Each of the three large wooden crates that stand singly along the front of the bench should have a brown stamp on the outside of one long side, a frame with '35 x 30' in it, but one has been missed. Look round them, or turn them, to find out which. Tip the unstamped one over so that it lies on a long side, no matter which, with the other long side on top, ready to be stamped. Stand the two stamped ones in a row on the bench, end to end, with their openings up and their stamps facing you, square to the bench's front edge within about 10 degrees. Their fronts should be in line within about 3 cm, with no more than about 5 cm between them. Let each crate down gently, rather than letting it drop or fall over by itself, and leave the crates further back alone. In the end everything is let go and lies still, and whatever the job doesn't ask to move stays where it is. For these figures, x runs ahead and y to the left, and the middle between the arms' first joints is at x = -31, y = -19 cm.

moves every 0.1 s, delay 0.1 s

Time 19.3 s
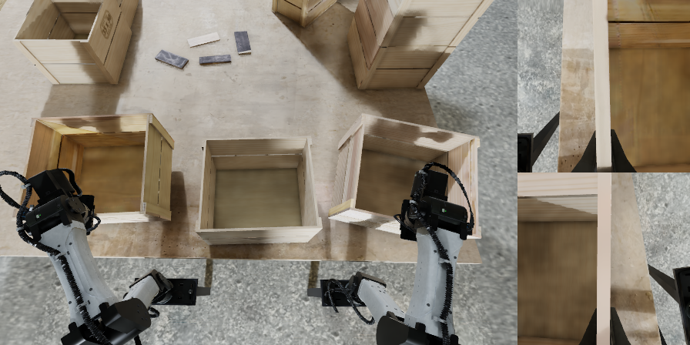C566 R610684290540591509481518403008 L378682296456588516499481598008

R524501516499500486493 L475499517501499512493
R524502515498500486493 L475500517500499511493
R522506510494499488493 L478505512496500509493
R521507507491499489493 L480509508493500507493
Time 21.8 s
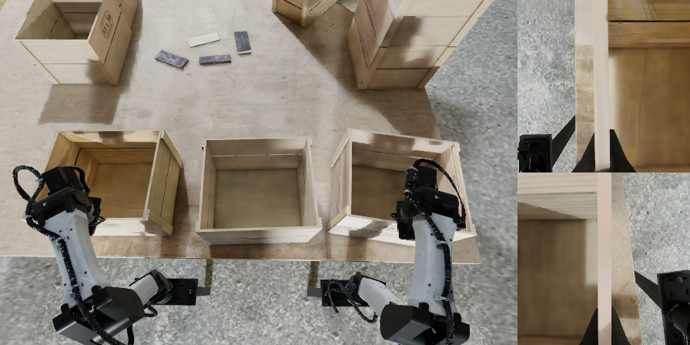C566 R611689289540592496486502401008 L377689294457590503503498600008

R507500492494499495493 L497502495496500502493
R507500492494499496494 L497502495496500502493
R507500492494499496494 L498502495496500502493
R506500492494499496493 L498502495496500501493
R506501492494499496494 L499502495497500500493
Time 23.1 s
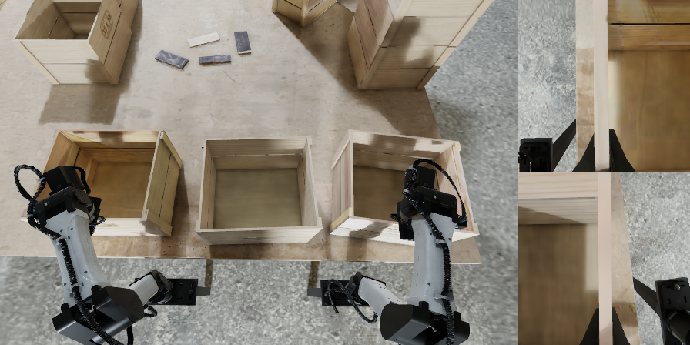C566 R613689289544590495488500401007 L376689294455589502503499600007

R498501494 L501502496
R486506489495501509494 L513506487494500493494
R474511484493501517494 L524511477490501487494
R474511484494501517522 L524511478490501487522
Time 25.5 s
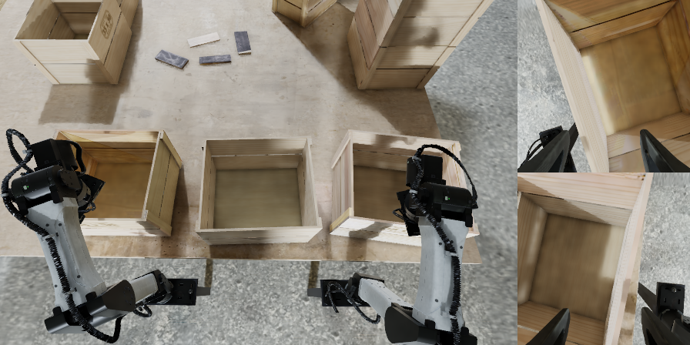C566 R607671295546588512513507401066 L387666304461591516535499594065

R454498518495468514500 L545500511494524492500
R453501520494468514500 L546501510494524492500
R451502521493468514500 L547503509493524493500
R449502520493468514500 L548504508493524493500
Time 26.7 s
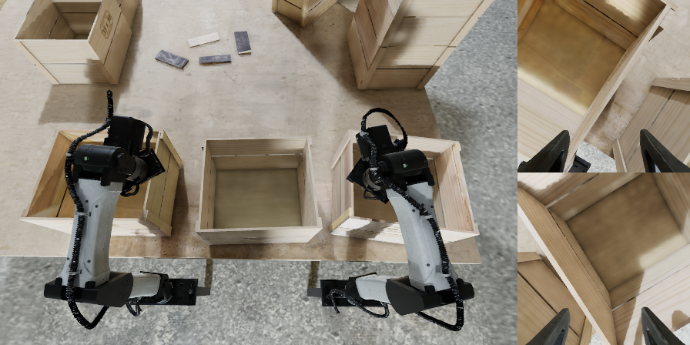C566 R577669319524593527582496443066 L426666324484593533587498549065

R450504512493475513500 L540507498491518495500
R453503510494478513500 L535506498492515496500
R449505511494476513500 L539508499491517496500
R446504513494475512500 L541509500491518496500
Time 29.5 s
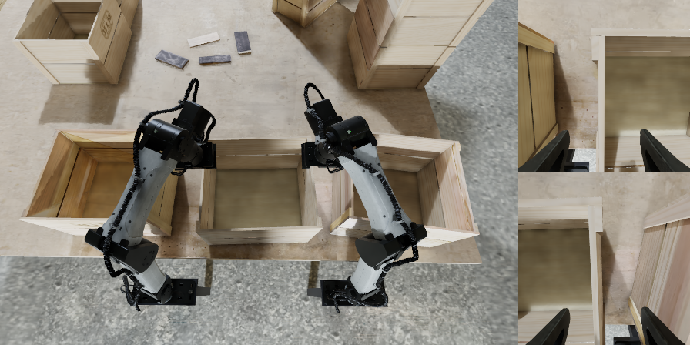C566 R545673337499597526600500502066 L459672334504596527600495502065

R494500500499499504500 L498501497
R496500501
R499500502
R500499502
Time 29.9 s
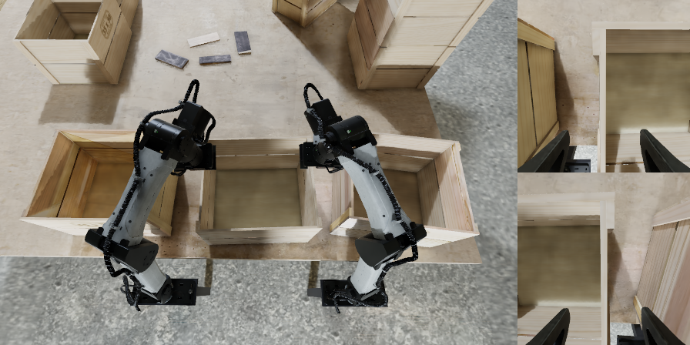C566 R544673336495597524600504504066 L459672334504597525600496501065

R501499502
R502499502
R502499501
hold
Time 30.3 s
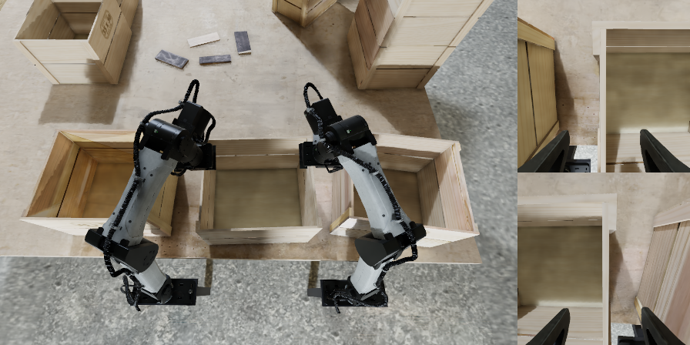C566 R543673337495597524600504504066 L459672333504597525600496501065

hold
hold
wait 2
R500512509498500497500 L499511509498499502500
R499523517496500496500 L499522517495499504500
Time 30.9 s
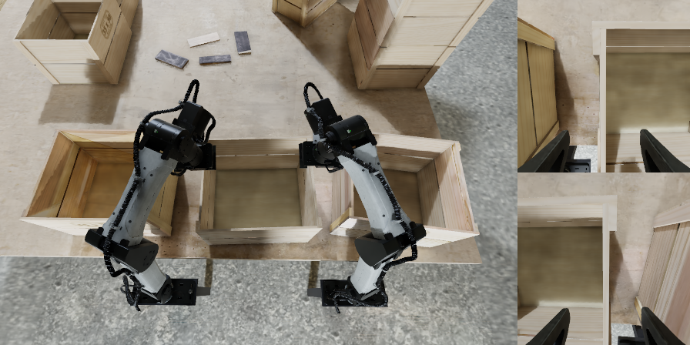C566 R543673337495597525600505504066 L459672334504597525600496501065

R499530522494500494500 L498529523494499505500
R501532516495500495465 L498532518496499504465
R504525509499501497465 L495526511500499502465
R507519501501501498482 L494520507502499501482
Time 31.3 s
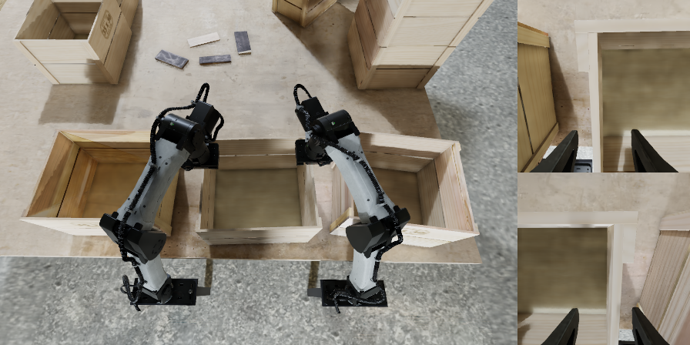C566 R541683342498598518600501505040 L460682337500599516600500500040

R507514500 L494513508505498500500
R506503500505501500500 L495504510508498498500
R506495500506501500500 L495500509508498498500
R506492499506501500500 L495497509509498498500
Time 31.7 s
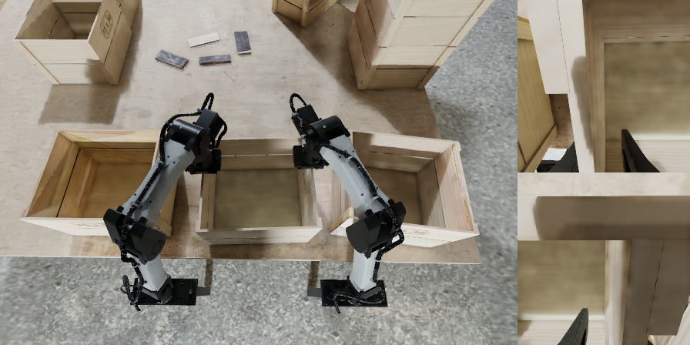C566 R541692343500599513600500505031 L460691336498599511600502500031

R507493498505501500500 L494496508508498498500
R507495496504501499500 L494497507508498498500
R507496496504501499500 L494497507507498498500
R508493496504501499500 L494495507507498499500
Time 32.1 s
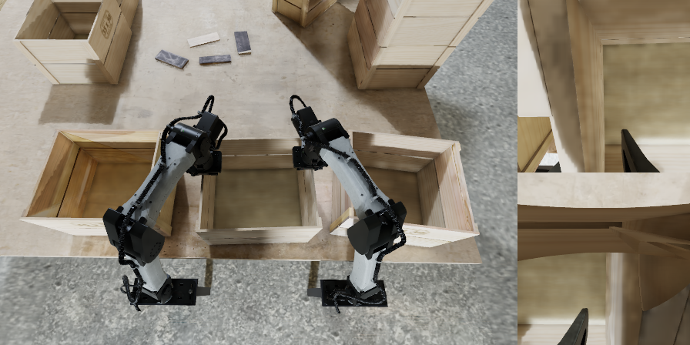C566 R541694343499599515600500505031 L460694337498599513600502500031

R508493496503501499500 L494492507507498499500
R508493495 L494491506507498499500
R508493495 L493491505506498499500
R508493495 L493490505506498499500
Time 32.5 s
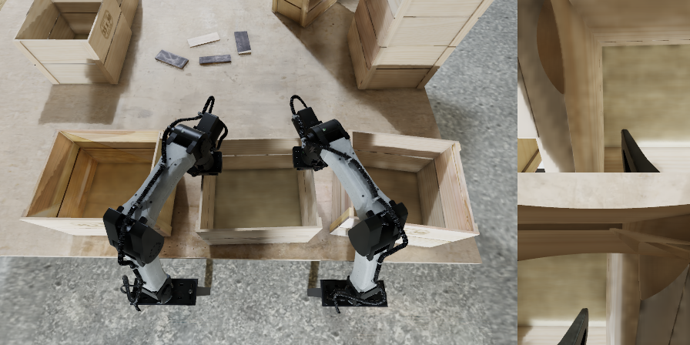C566 R541694344499599516600501505031 L461694337499599513600501500031

R508493495 L493490504506498499500
R507493496 L493491504505498499500
R505493497 L495493503504499500500
R504494499 L497498503
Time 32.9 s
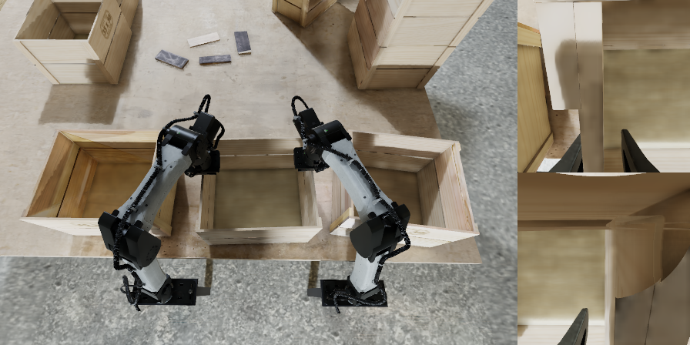C566 R542694343499599516600500504031 L459692338500598517600500501031

R503497499 L499501502
L499502501
hold
hold
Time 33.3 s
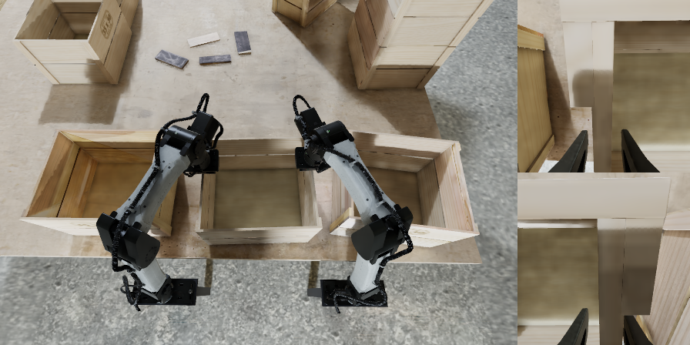C566 R543692342500598518600500504031 L459692338499598519600500501031

hold
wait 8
R500501500500500500476 L501501500500500500476
R500501500500500500476 L501501500500500500476
R500500500500500500489 L501501500500500500489
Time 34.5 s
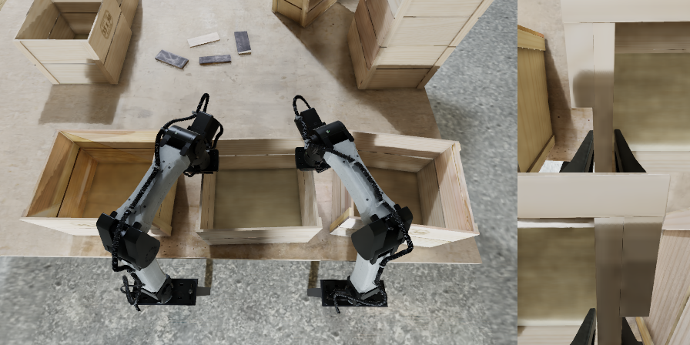C566 R543692342500598518600499504012 L459691339499598519600501501012

L502501500
L502501500
L502501500
R500494500501500500494 L502496500500500499494
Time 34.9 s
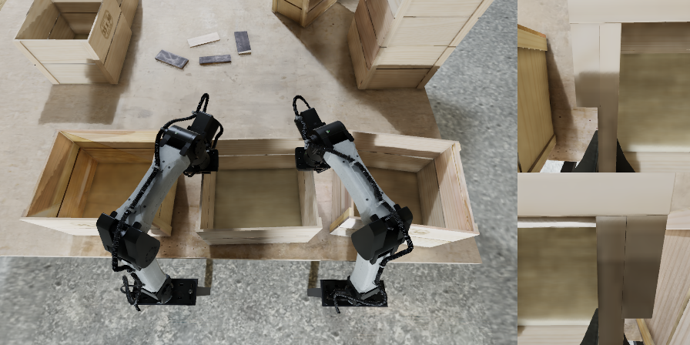C566 R543692342500598518600500504007 L458691339498598519600501501007

R499489500501500501494 L502490499500500498494
R499478500502499501494 L502479499501500498494
R499467500502499502494 L502469498501500497494
R498459504506500502494 L502460505505500497494
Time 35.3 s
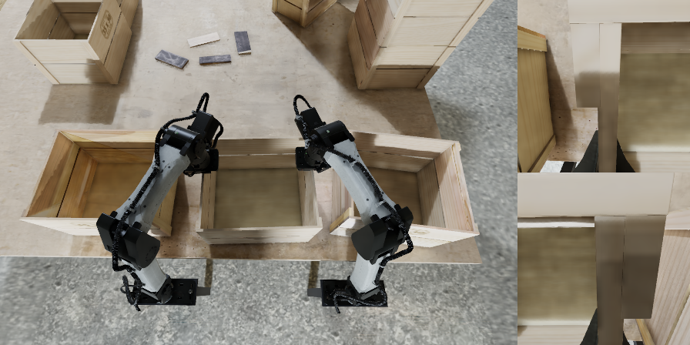C566 R543689343500598520600499503007 L459689340500598521600500501007

R496460506508500503494 L500458507508500498494
R495459510511500504494 L499456512511500499494
R494455514514501504494 L498451516514500499494
R493449521519501504494 L498445523519500499494
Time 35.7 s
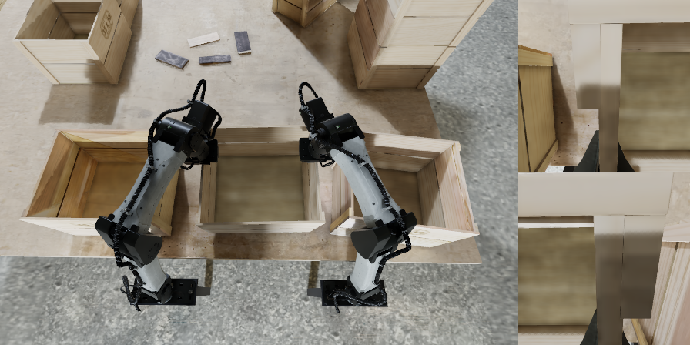C566 R544679346501596528600499502007 L460680344501596529600499499006

R493446526523501504494 L496442528524500499494
R492449530526501505494 L495444531527499498494
R491450533529502505494 L495445535529499498494
R490446538533502506494 L493440539533498498494
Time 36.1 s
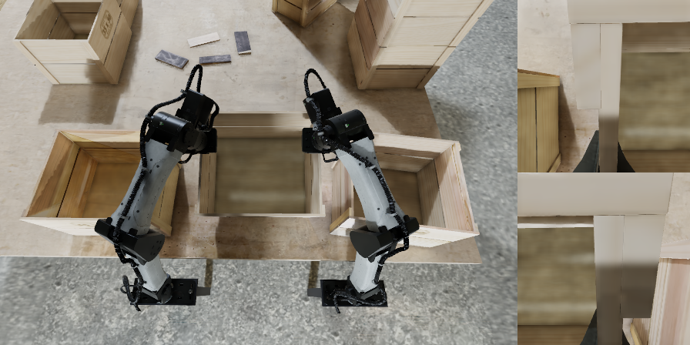C566 R545669350502591542600498500007 L460670350502590543600499497006

R491438540537502506494 L493432542538498497494
R492430540541503506494 L494426542542498496494
R492434531536502505494 L494430531537498495494
R491428531538502506494 L492422530539497495494
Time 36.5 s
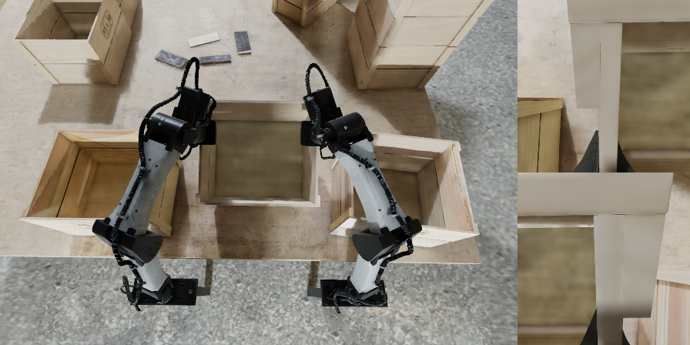C566 R544666358502583556600499498007 L460667358502583556600500496006

R491431525533502506494 L492425523534497495494
R491436521530501507494 L493428518531497495494
R491430523534502507494 L492423521535496495494
R492433520532501507494 L492426517533496495494
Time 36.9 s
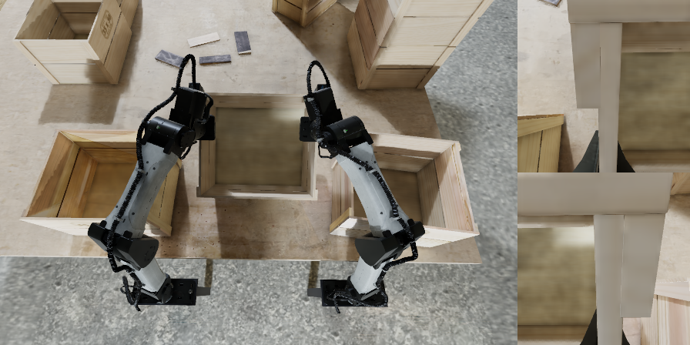C566 R544664362503576564600498497007 L459665363503576565600500495006

R492433518530501507494 L492426515531496495494
R492433516528501507494 L492425512529496495494
R492434514526501507494 L493426510527496495494
R492436512525501507494 L493428508526496495494
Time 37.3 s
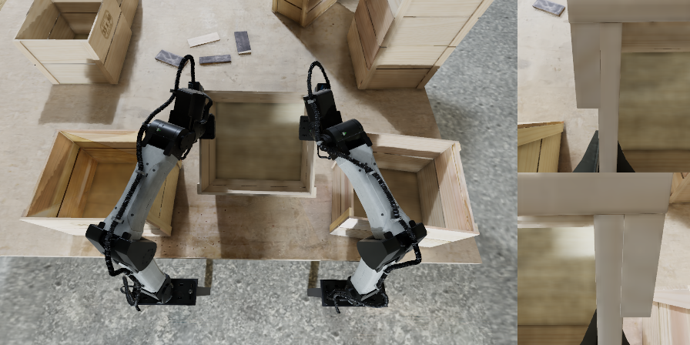C566 R544663364503573568600498497007 L459664365503573569600500495006

R492428518532501507494 L491420515533496494494
R492430518532501507494 L492423515533496494494
R493432525536502508494 L492425522537496493494
R494439530536502508494 L493433527538496492494
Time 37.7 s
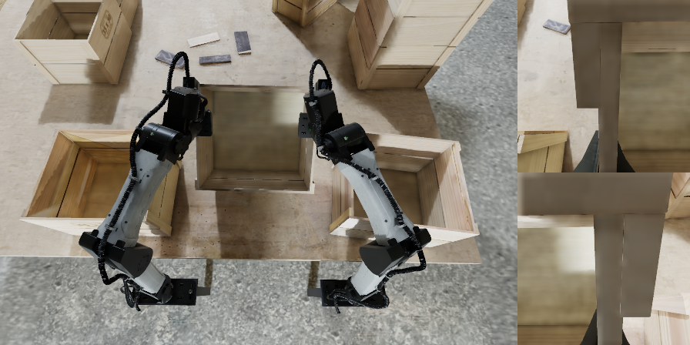C566 R542655365503564577600500497007 L458656366503563577600501495006

R495445535538502508494 L493439532540497491494
R494443537541503509494 L491436534543497491494
R495441531537502509494 L492432528539497491494
R497435522532502509494 L494427520534497491494
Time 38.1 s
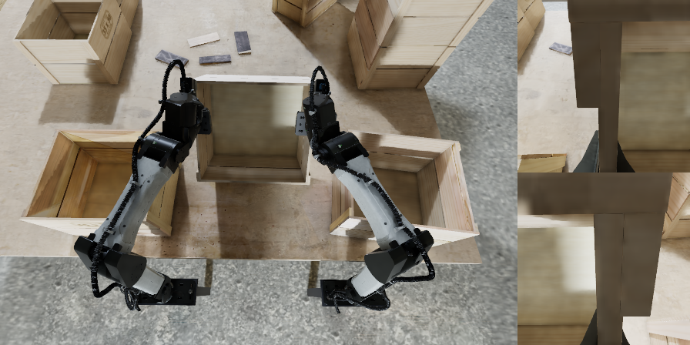C566 R540657371503549587600500497007 L456657372503549587600502496006

R499432515528502509494 L496424512530497491494
R499433518533502509494 L494425514535497490494
R497435522538502510494 L492427518541497490494
R496438526543501510494 L490429521546497490494
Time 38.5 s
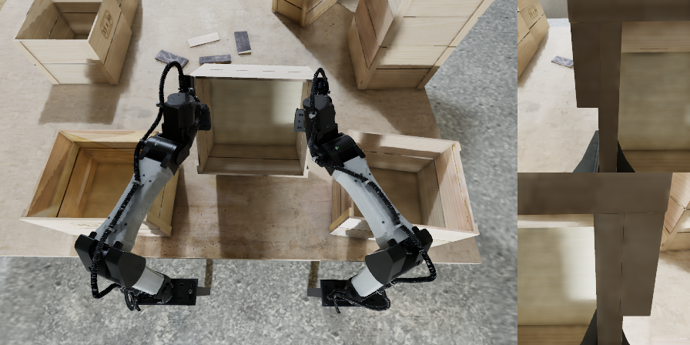C566 R540654374503542591600499497007 L456655375503541591600502496006

R496437522539501511494 L490427517542497490494
R498432516535501511494 L492421511537497491494
R499428511531500511494 L493417506533497491494
R499432509528500511494 L493421504530497491494
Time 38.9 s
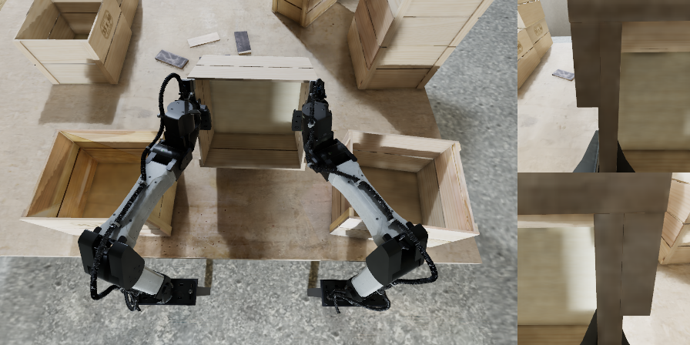C566 R540654378504528596600499496007 L455655380503528596600502496006

R499438507525500511494 L493427502527498491494
R498442512531500512494 L491431507534498491494
R497447518537500512494 L489436512540498490494
R495453522543499512494 L487442516546498490494
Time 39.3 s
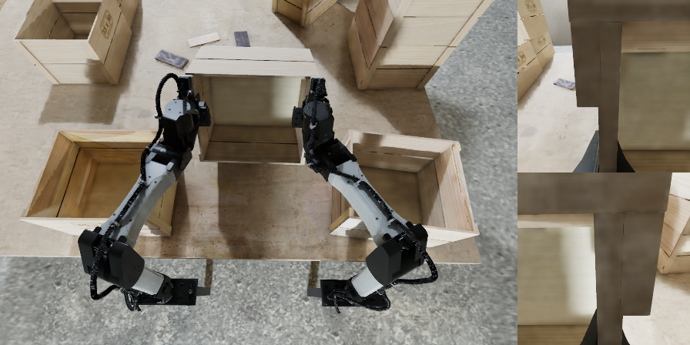C566 R539650380504518598600499496007 L455652381504518598600502496006

R493463525544499511494 L486452519547498491494
R492471528545498511494 L486460522548498491494
R493483528546498511494 L487473523549499491494
R495491526547498510494 L488482521550500491494
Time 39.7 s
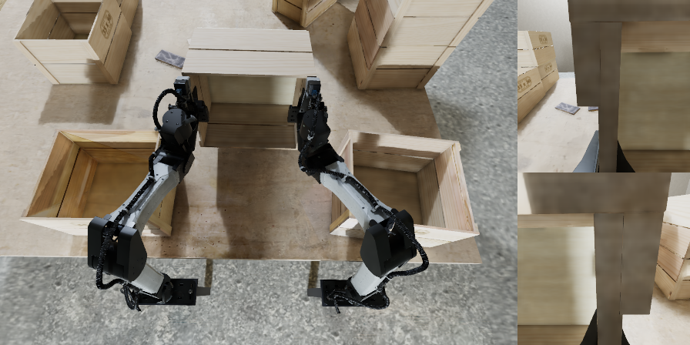C566 R537651386503498600600500497007 L452652387503497600600503497007

R496493520546498510494 L489485516549500491494
R497492514545497509494 L490484510548501492494
R498495505539497509494 L491488500542501492494
R499497498534496509494 L493490492536501492494
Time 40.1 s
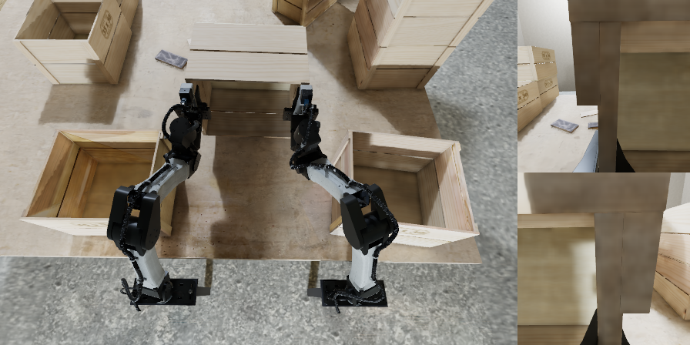C566 R535665397504478597600501496007 L451665399503477597600503498007

R499492491529496508494 L494486486532501492494
R499488490523495507494 L495482484525501493494
R498490492517496505494 L496484486518501494494
R497499495511496504494 L498493490512501495494
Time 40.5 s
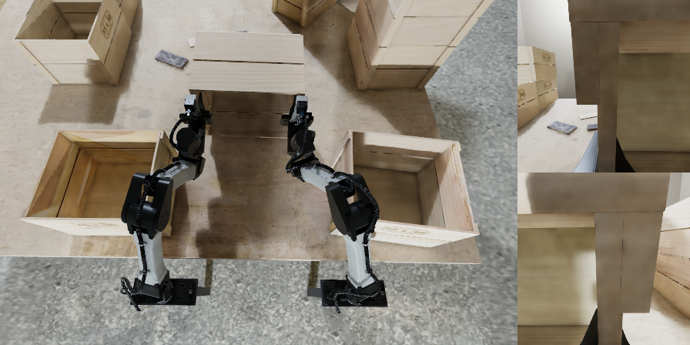C566 R535672398504473596600501496007 L450673401502472596600503499007

R497511499506496503494 L499504495507501496494
R498511499506496503494 L499504496507501496494
R497517500503497502494 L500512497504501497494
R496521501501497501494 L500515498502501498494
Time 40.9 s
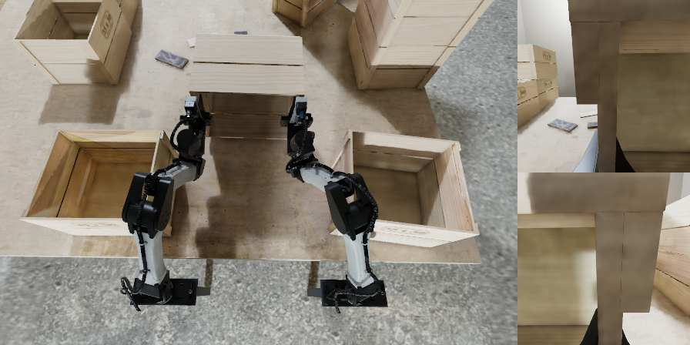C566 R535675399503475597600500497007 L450676400502474596600503499007

R497523502500497500494 L500516499500501498494
R498519502502497501494 L500512499
R498518502502498500494 L501512499502501499494
R497517501502497500494 L501510499502501499494
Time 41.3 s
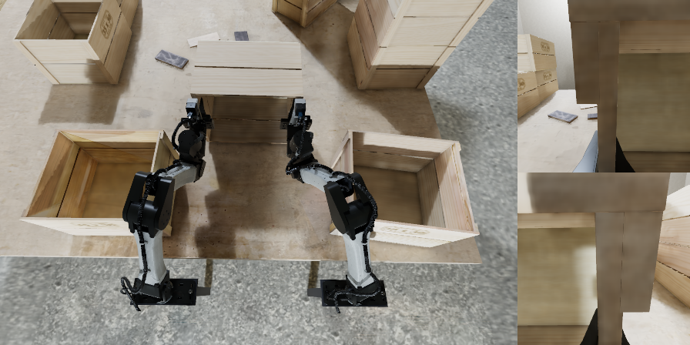C566 R534680399503481598600500497007 L450682401502480598600503499007

R497515501503498499494 L501509499
R497515501503498499494 L501509499502501499494
R497515501503498498494 L501509499
R498518502502498498494 L501512500501501500494
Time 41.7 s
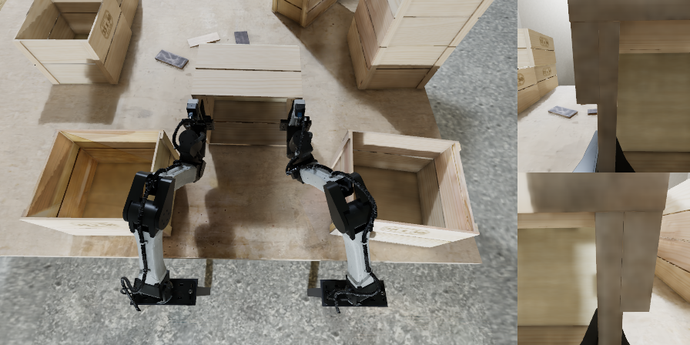C566 R534682399503483598600500497007 L450683401502482598600503499007

R498521502501498498494 L501515501
R497521502501498498494 L501515501
R497521502501498498494 L501515501
R497521502501498498494 L501515501
R498521502501498498494 L501515501
R498521502 L501513500
R497520502 L501511500
R496518502 L502510500
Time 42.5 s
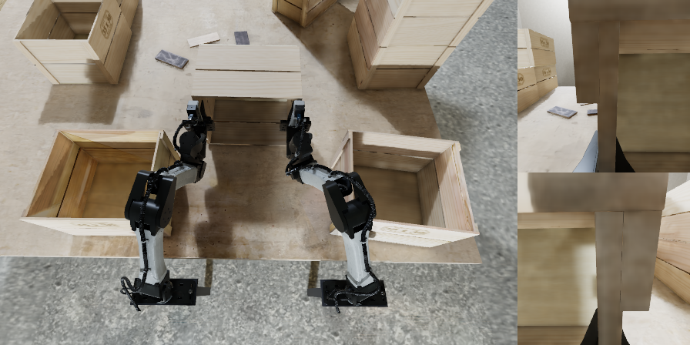C566 R534682399503481598600499497007 L450684401502480598600502499007

R497518502498498498494 L501510500
R497517502497498499494 L502509500497501501494
R498518503496498499494 L501509501496501501494
R498518503495498499494 L501509501496501501494
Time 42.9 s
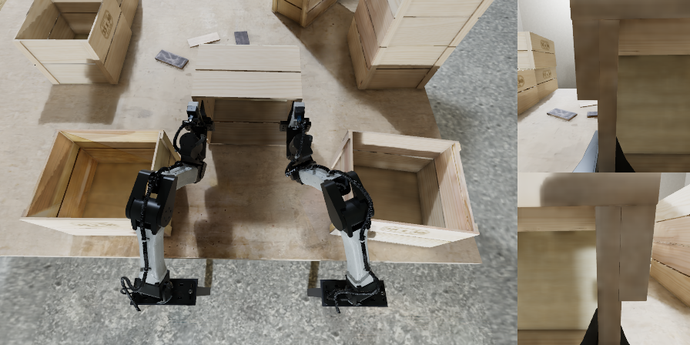C566 R534682399503477597600499497007 L450684401502478598600502499007

R497518503495499499494 L501509501496501501494
R498518503494499499494 L502509501496501501494
R498517503494499499494 L501509501496501501494
R501516504492500498494 L504518501491502502494
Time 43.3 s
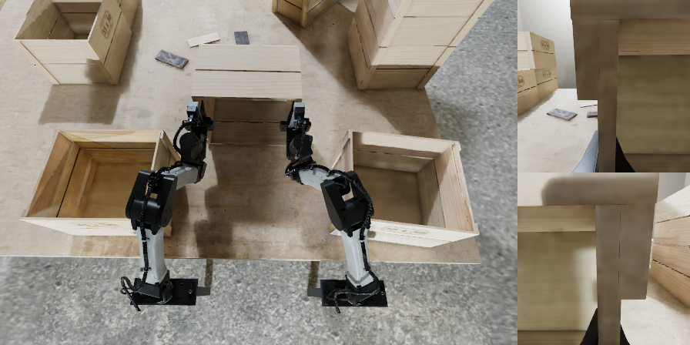C566 R534682399503477597600499497007 L450684401502478598600502499007

R504515504490501498494 L507527502486504503494
R504515504490501498522 L507526502486503503522
R504515504490501498522 L506526502486503503522
R503515504490501498517 L506525502487503503517
R501515503490500498500 L505518501489503502500
R500515503490500497500 L505515500491503502500
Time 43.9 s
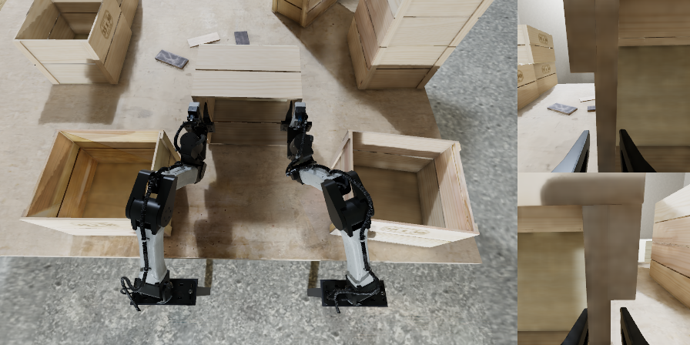C566 R535682400503477597600499496028 L450687401502483598600503499028

R500514503491500498500 L506513500491503502500
R499511487492500498521 L506509485493503501521
R498507471494500498521 L504504470495503501521
R498501470496500499510 L504497469498502500511
